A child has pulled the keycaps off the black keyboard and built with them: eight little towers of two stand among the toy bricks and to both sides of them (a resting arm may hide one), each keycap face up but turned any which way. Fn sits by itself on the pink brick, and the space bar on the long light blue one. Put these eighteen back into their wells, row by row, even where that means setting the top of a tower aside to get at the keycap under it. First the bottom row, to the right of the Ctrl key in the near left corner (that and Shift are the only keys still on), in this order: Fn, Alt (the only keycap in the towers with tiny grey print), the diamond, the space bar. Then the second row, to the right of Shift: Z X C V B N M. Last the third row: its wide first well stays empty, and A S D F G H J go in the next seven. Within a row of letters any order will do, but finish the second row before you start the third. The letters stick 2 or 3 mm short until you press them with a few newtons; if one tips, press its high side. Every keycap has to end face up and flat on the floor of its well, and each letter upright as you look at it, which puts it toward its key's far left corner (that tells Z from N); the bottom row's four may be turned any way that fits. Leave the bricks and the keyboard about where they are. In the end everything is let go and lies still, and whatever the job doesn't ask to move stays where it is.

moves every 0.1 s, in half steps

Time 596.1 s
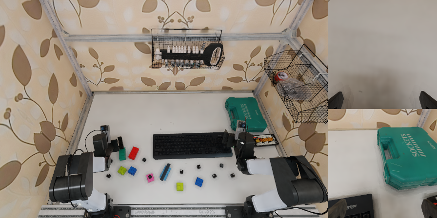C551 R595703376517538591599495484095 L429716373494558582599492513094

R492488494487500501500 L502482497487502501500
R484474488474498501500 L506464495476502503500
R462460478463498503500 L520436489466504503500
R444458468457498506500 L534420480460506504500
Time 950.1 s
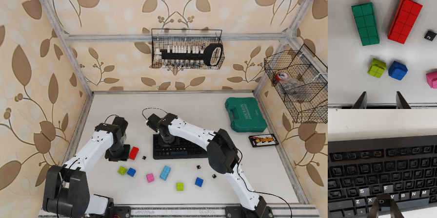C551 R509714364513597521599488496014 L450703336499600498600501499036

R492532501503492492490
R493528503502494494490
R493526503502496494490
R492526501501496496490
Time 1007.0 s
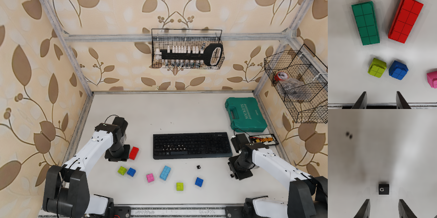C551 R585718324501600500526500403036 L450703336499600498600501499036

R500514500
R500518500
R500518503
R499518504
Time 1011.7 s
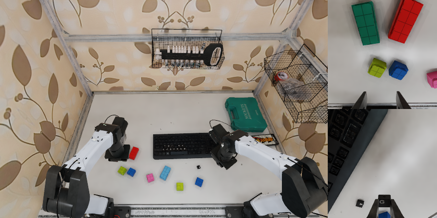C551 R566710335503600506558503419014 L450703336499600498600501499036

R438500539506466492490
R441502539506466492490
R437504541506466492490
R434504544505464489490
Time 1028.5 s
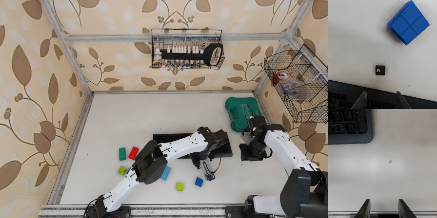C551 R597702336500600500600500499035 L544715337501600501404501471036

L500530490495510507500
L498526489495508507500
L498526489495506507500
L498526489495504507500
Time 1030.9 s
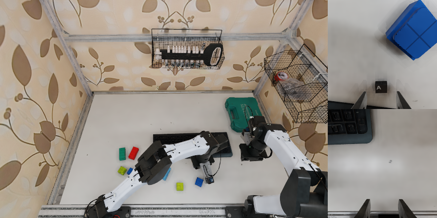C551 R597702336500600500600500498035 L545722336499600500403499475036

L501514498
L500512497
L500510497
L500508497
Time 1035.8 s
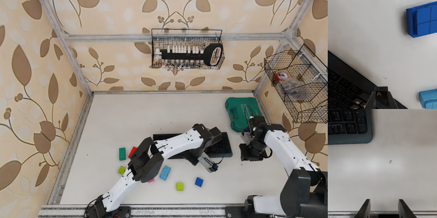C551 R597702336500600500600500498035 L534713340494600501440497420014

L466490537516438499490
L469490540516438499490
L469492540517438497490
L468494541516438499490
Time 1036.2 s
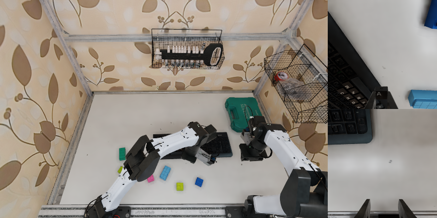C551 R597702336500600500600500498035 L529713343492600503464500407014

L467494540517438497490
L468492541517440497490
L465494539517440497490
L467492540518440496490
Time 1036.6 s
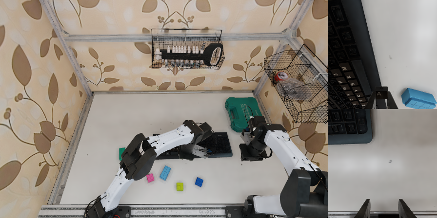C551 R597702336500600500600500498035 L524713345491599505491504400014

L467494540518438496490
L468494541518438496490
L467496543520438497490
L467496543520438497490
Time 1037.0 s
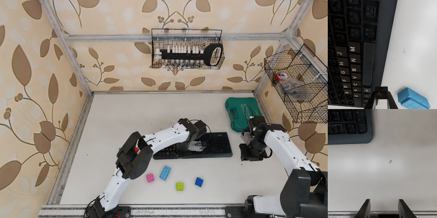C551 R597702336500600500600500498035 L519712348490599506520508402014

L465496542520438497490
L465496542521440495490
L465496542521440495490
L465496542521440495490
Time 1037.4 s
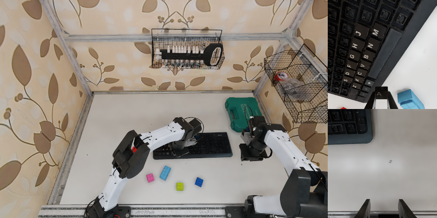C551 R597702336500600500600500498035 L514713351489599508546512412014

L467498543521438495490
L464500543521438495490
L463500542521438495490
L463500542522440496490
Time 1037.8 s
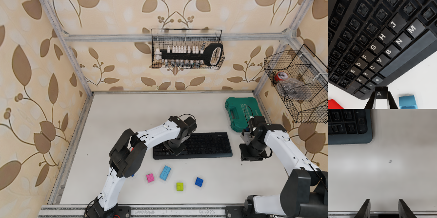C551 R597702336500600500600500498035 L509714354488599509569515429014

L464500543523440495490
L464500543523440495490
L463502542523438495490
L463502545523438495490
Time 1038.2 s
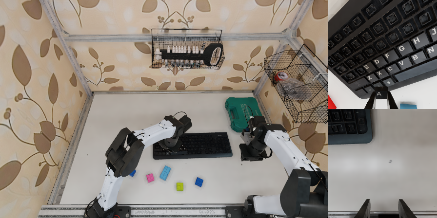C551 R597702336500600500600500498035 L504715357487598511586517451014

L464506543523440495490
L467506540522446496490
L472504536521456498490
L477502533521460498490
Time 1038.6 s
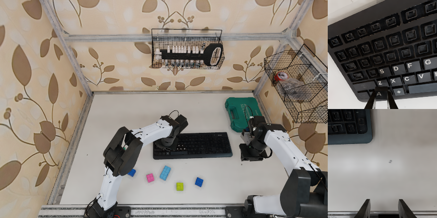C551 R597702336500600500600500498035 L500717359486598513595517474014

L480504532520462497490
L478504531520462497490
L481502531518468498490
L482504529520466499490
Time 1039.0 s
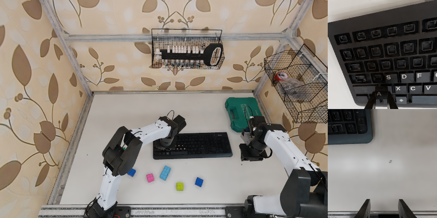C551 R597702336500600500600500498035 L499718360486598514598516488014

L486504527520464499490
L484504526517470500490
L485500524515480503490
L487498522512488504490
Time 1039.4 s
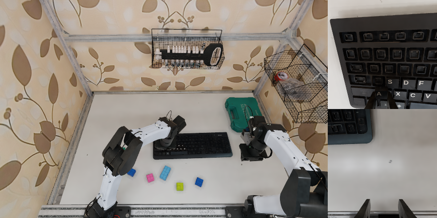C551 R597702336500600500600500498035 L499719361486598516599514501014

L485498521511492505490
L485498521511492505490
L485498521511494505490
L487498518509496504490
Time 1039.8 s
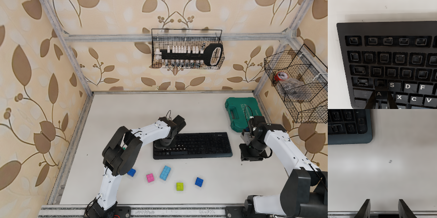C551 R597702336500600500600500498035 L498719362485597517599515503014

L492500511507498505490
L497500505
hold
hold
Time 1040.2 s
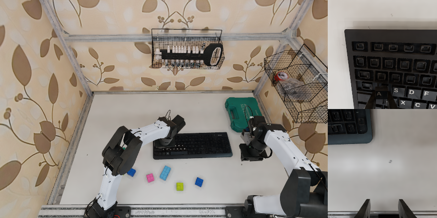C551 R597702336500600500600500498035 L497719364483596520599516505014

hold
hold
L501506498498500499505
L503510500
L503510500
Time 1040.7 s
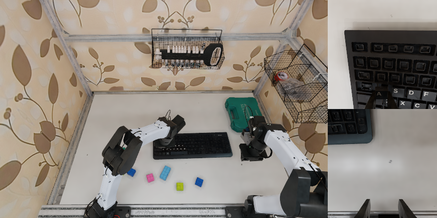C551 R597702336500600500600500498035 L497719364483596521599516505014

L502510497
L502510497
L501510496
L501508496
L500508497
L501508496
L501508496
L501508496
L500508497
L501506498
L501506498
L501506498
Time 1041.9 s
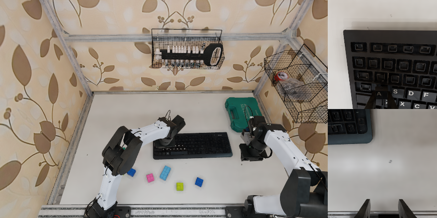C551 R597702336500600500600500498035 L497719364483596521599516505014

L501506498
L501506498
hold
hold
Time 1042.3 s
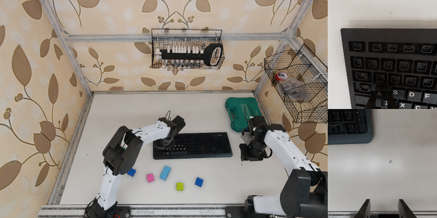C551 R597702336500600500600500498035 L497720363483597520599516505014

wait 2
L500500500
L499502502
L501504498
L503504495
L505504493
L503502492
